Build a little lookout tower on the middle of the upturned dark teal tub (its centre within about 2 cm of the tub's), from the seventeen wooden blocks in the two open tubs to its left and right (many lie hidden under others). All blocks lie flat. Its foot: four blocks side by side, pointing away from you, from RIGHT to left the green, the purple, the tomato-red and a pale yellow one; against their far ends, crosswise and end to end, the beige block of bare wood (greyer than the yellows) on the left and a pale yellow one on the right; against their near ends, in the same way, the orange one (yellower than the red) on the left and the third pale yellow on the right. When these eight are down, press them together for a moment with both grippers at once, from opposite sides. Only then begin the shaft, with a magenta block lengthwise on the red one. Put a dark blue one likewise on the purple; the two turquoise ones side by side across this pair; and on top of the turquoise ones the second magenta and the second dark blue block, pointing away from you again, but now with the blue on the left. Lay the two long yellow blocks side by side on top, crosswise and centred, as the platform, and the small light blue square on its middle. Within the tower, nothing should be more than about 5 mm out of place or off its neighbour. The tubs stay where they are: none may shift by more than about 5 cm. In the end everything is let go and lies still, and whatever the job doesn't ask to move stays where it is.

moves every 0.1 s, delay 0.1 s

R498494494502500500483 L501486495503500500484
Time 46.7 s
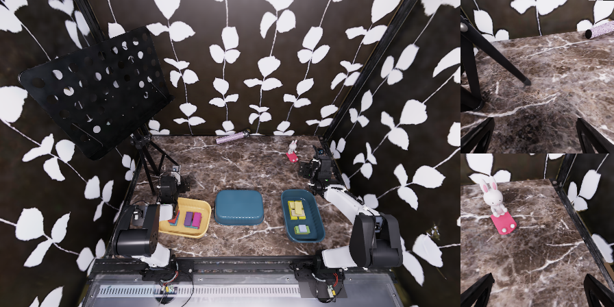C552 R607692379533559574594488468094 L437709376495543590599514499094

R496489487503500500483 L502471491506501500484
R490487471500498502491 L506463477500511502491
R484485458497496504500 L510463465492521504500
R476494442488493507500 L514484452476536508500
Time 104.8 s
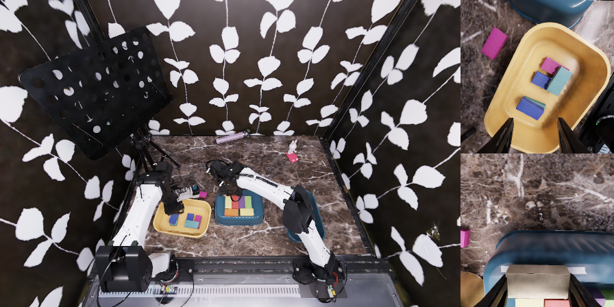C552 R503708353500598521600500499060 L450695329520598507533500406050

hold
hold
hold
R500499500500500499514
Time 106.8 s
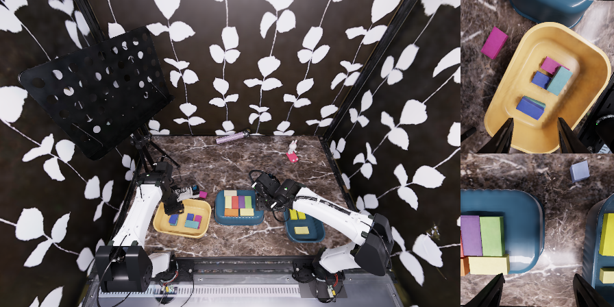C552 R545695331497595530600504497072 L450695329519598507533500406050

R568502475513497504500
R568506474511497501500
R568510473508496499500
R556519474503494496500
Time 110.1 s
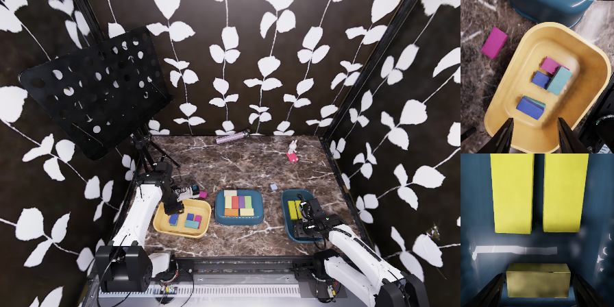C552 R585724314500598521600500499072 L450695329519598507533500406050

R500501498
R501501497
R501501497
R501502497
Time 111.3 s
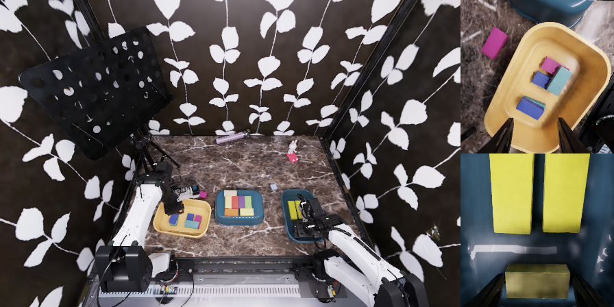C552 R586724314501598520600499500072 L450695329519598507533500406050

hold
R500500501501501500479
R500499501501501500479
R500500501500501500488
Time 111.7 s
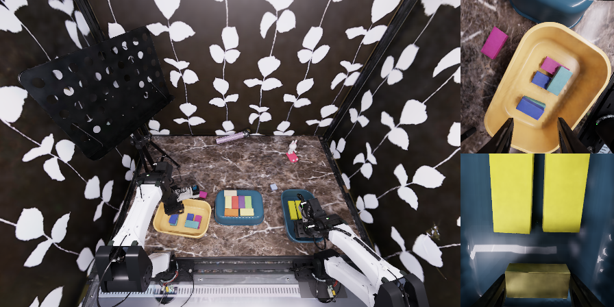C552 R586724314501598520600499500062 L450695329519598507533500406050

R500500500500501500492
R500492501501501500492
R499484501501501501492
R499463501
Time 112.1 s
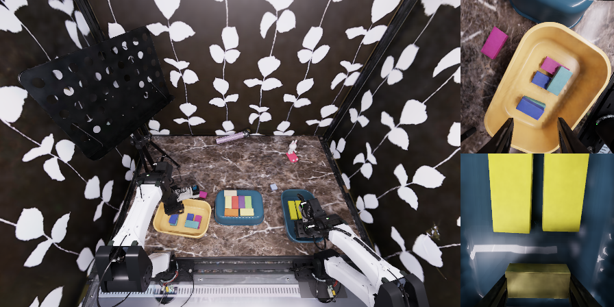C552 R586724314501598520600500500060 L450695329519598507533500406050

R499444503
R497436504
R496439501
R482461507496500499490
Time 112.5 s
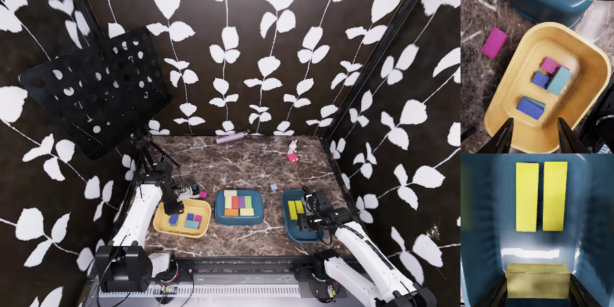C552 R584706317499597526600502499060 L450695329519598507533500406050

R470479517496500499490
R455496533497501499490
R447499548500504499490
R439496562506506501490
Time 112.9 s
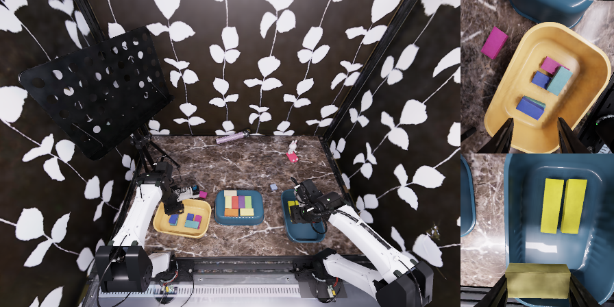C552 R573701322499599517600500504060 L450695329519598507533500406050

R434493569509506503490
R433493570510506504490
R433495569509505503490
R434498561507504502490
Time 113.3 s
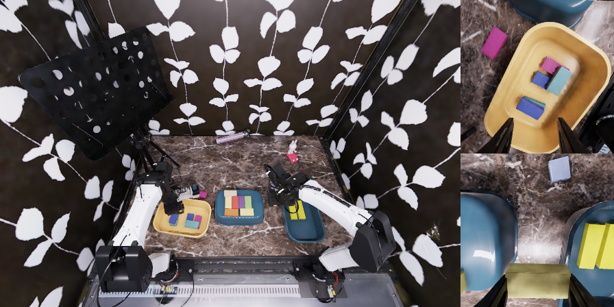C552 R553702341498598518600501501060 L450695329519598507533500406050

R436500553506504501490
R445505532503503500490
R452509514501503498490
R469509502500503496490
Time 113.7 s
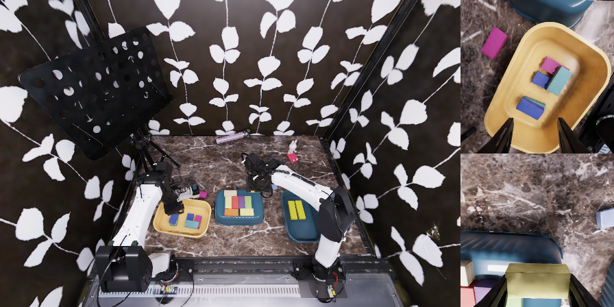C552 R533703356496598522600504500060 L450695329519598507533500406050

R480507499500503496490
R493503501501503496490
R500500504501502497490
R501499505502501497490
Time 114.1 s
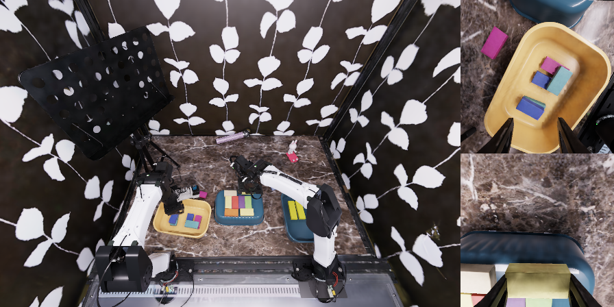C552 R524706355497598520600503499060 L450695329519598507533500406050

R501500504502501498490
R501501504502501498490
R501501504502501498490
R500501504
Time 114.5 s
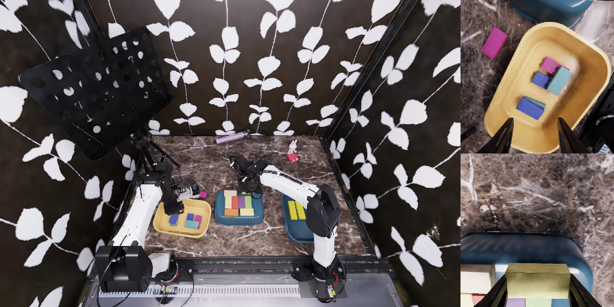C552 R524706355498598520600502498060 L450695329519598507533500406050

R500501503
R499500502
hold
hold
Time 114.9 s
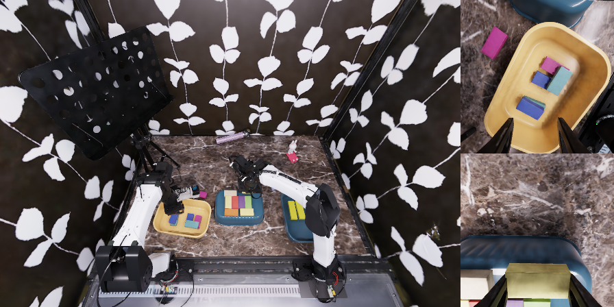C552 R525706356500598521600501498060 L450695329519598507533500406050

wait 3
R498501498500500499490
R497503496
R495504494499499498490
R495504494
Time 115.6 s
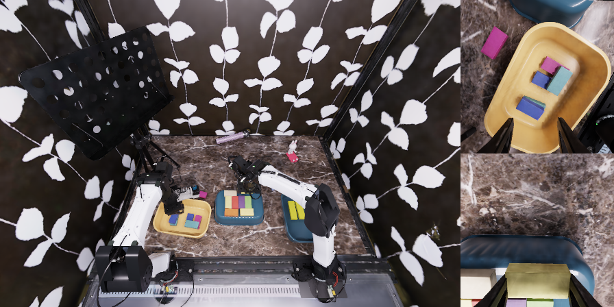C552 R523706355500598522600500498060 L450695329519598507533500406050

R496504494
R498503495
R500502496
R501503498
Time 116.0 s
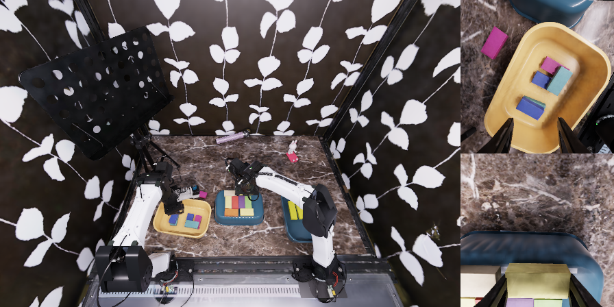C552 R521707354501598521600499499060 L450695329519598507533500406050

R502503499
R502503499
R502503499
R502503499
R502503499
R502503499
R502503499
R501502499
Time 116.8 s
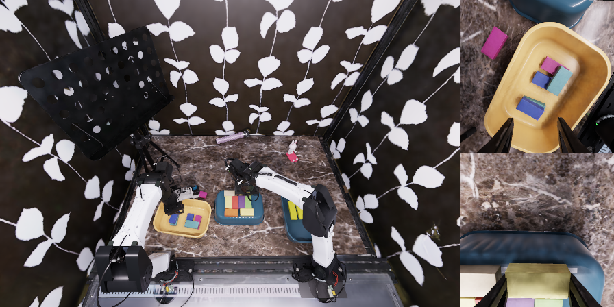C552 R522707354501598521600499499060 L450695329519598507533500406050

hold
hold
hold
R500500500500500500514
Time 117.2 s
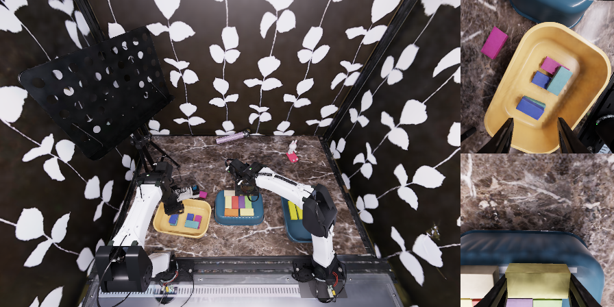C552 R522708353501598521600499499060 L450695329519598507533500406050

R500500500500500500505
L506501502501502499538
R500500500500500500495 L511502505502503498538
R500490500 L526504511505508493520
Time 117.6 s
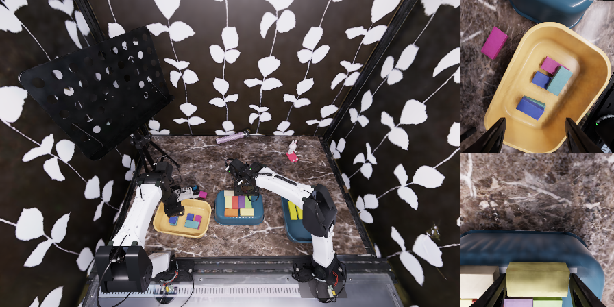C552 R522708353501598521600499499065 L450695329519598507533500405078

R500479500501500501500 L540506516507513488500
R501463499505487502500 L559509523508521479500
R501450499510474504500 L571511530509527473500
R506452495515456505523 L577513528507526474500
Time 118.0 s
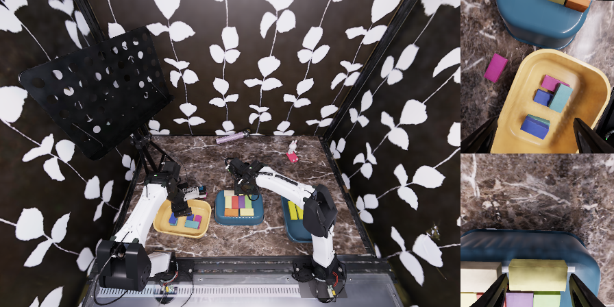C552 R522705353501598522600499503064 L460697333530595509520503402088

R509458493518442506523 L578513523506522477500
R508476493518433507513 L568511514503515484500
R502490498518428508500 L557510509501508490500
R498497499516425510500 L540507506499502494500
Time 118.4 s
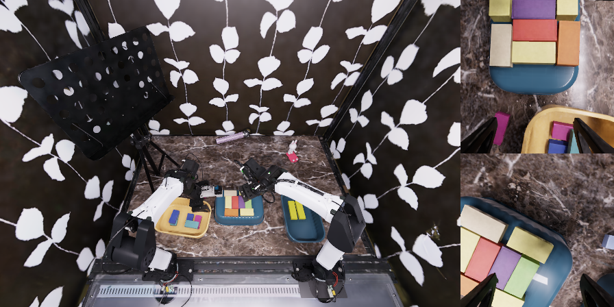C552 R527697349485594529586499550086 L481703338547588502498504400088

R494497497516422513500 L529504505499499496500
R496490491515424517500 L518500505499498496500
R500485485514427519500 L512499505500499497500
R503489478510446516500 L509499504
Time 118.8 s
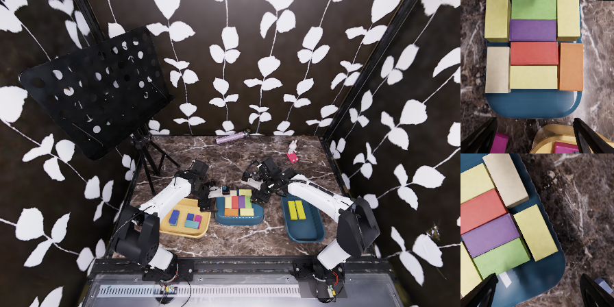C552 R531702348463591517538499592086 L488705339549587502498503400088

R506496472506464512500 L508499503
R502502473501479508500 L508499502
R494501482499487506500 L508500502
R490494493500492506500 L507499502
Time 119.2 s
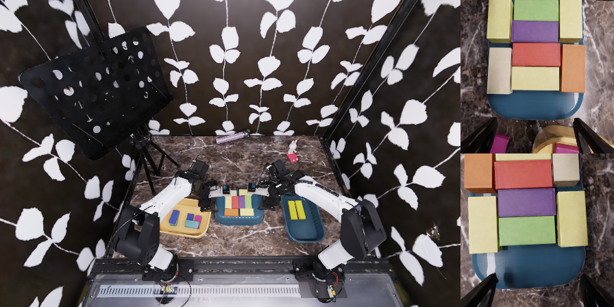C552 R534705342454589505507498600086 L488705339549587502499503400088

R491493496500495506500 L506498502
R492493496500495506500 L504497502
R492493496499496506500 L502497501
R492493495499496505500
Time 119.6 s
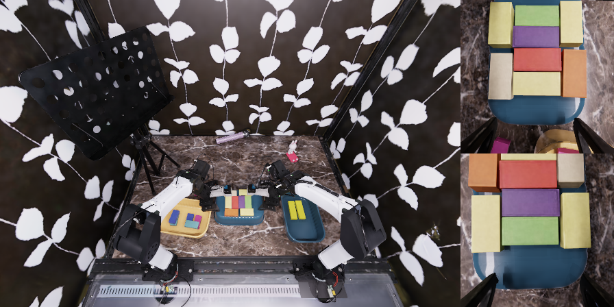C552 R534705341453588505505497600086 L490705340551586502498503400088

R492493495499496505500
R493494496499497505500
R495495497500497504500
R497496499
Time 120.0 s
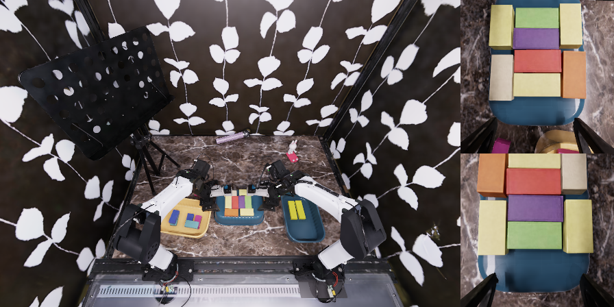C552 R533705340450587503502498600086 L490704340551586502498503400088

R498497500
R499497501
R500498501
R500498501
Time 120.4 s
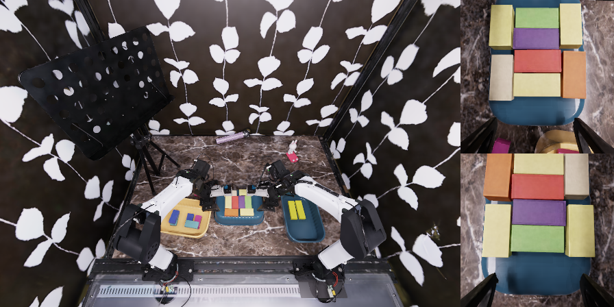C552 R532704340449586502501499600086 L490704340551586501498503400088

R500498501
R500498501
R500498501
R500498501
R500498501
R500498501
R501498501
R501498501
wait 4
R500503501499501499500 L501503500499500500500
R500506501 L502505500498500501500
R499508501498500498500 L503508500
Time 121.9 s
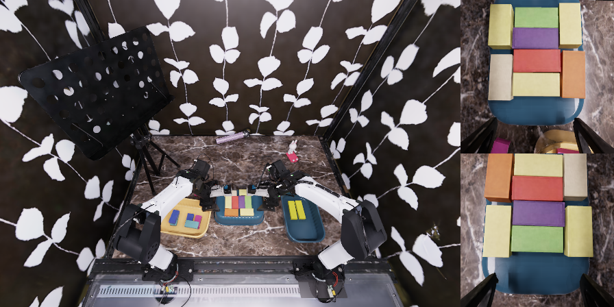C552 R532704340448586502501498600086 L490705340551586501498502400088

R498510501498500498500 L504510500498500502500
R497512500497500497500 L505509499
R496513500497501497500 L506508500498499502500
R495513501497501497500 L506507501
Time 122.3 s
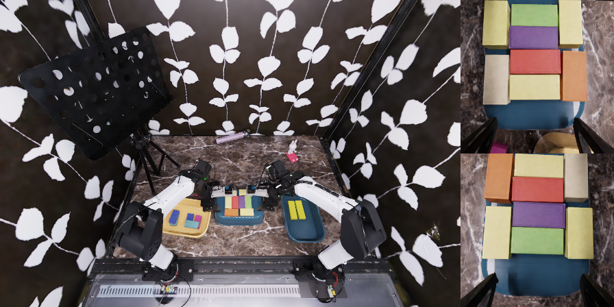C552 R531704340449586502500498600086 L491706339550586499497500400088

R495511502498501498500 L506506502
R494510502498502498500 L506504503
R494509502498502498500 L506503504
R494508501498502498500 L506503503
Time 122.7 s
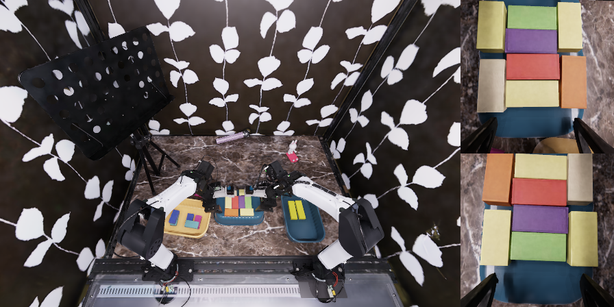C552 R530705340449586501499498600086 L493707339550586497497498400088

R494508501498502498500 L507503502
R494508501497502498500 L506503502
R494508500497502498500 L506503503
R495508501497502498500 L505503503
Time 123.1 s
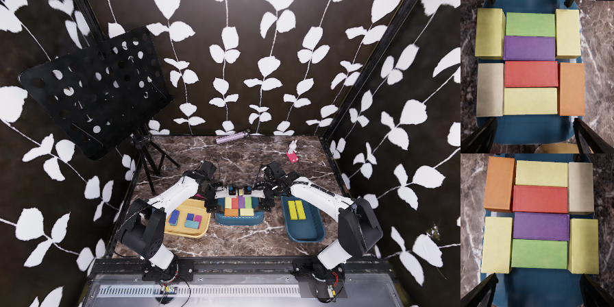C552 R528705339449586501499498600086 L495707338550586497497498400088

R496509500497502498500 L505503503
R497509501498502498500 L503503503
R499509501498502498500 L501503504
R499509501498502498500 L500503505
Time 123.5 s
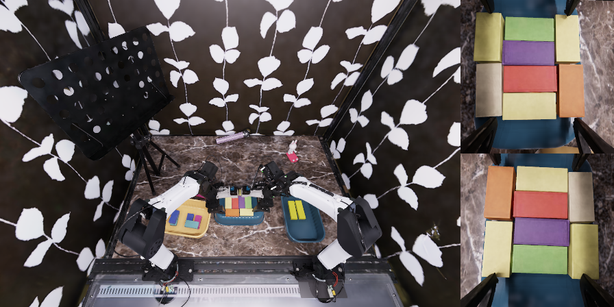C552 R527705339449586501500498600086 L496707338550586497497498400088

R500509501498502498500 L500503504
R500510501497502498500 L500503504
R501509501498501498500 L500503503
R501509500 L500502502
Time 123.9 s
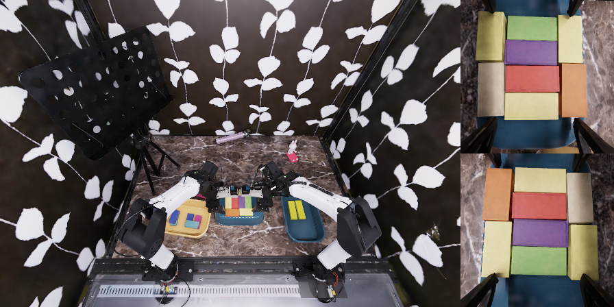C552 R526705339449586501501499600086 L496707338550587498498499400088

R502508500 L501501501
R502508500
R502508500
R502508500
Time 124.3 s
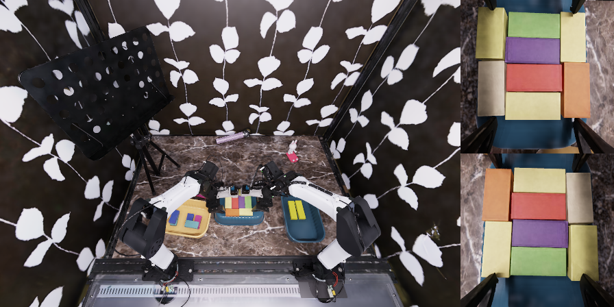C552 R526705340449586501501499600086 L496708339548588499499499400088

R501508499 L502500500
R500508499 L503500500
R500508499 L503500500
R500508499 L503500500
R500508499 L503499500
R500508499 L503499500
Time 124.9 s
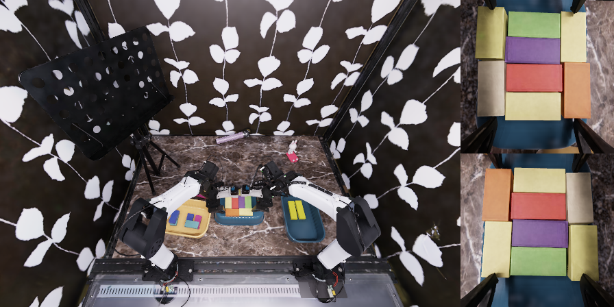C552 R526705340449586501501499600086 L496708339548588499499499400088

R500508499 L503499500
R500508499 L503499500
R500508499 L503499500
R500508499 L503499500
R500508499 L503499500
R500508499499500498494 L503499500500501498493
R500508499499500498494 L503499500500501498493
R500507499 L503499500
R499507500 L503498501
R501508501 L501499500501500499500
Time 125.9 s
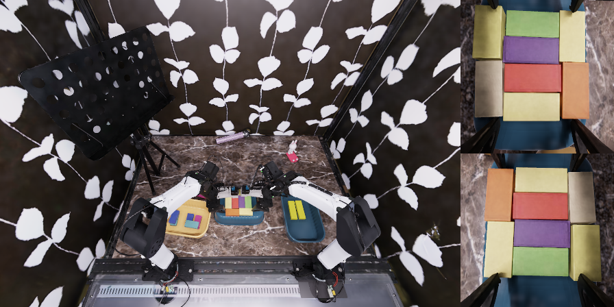C552 R526705339449586501501500600082 L496708338548588498499499400081

R502509501500500497500 L499500501501500500500
R504510500500500496500 L498500501501500501500
R505510501501500495500 L496501501501500502500
R507509500501500494500 L495500501502500503500
R508508500501500493500 L493499501502500504500
R510506500501500493500 L491497501502500504500
R512504500500500493500 L489495501502500504500
R512504500500500494500 L489495500501500504500
R511504499500500495500 L489496500501500504500
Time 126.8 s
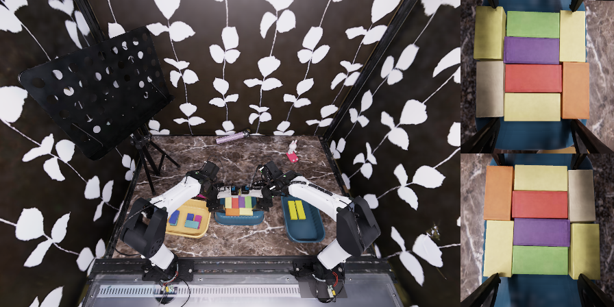C552 R526705339451587501501499600081 L496708339547588499499499400081

R509504499499499496500 L488497499501500504500
R508504498499499497500 L488498498500500504500
R508504498499499497500 L488498498500500504500
R507504498499499497500 L488498498500500504500
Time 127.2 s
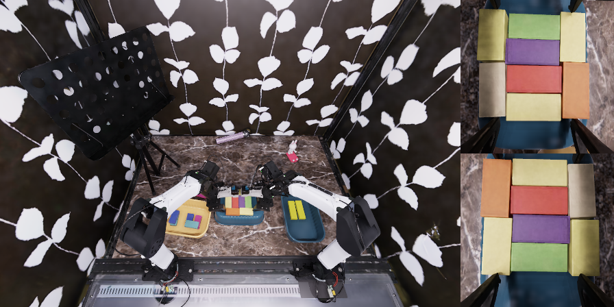C552 R527705340453588502502499600081 L496708339548588499499500400081

R506503497 L489499497500500504500
R505503497 L490499497500500504500
R503502498 L492499498501500503500
L494499500
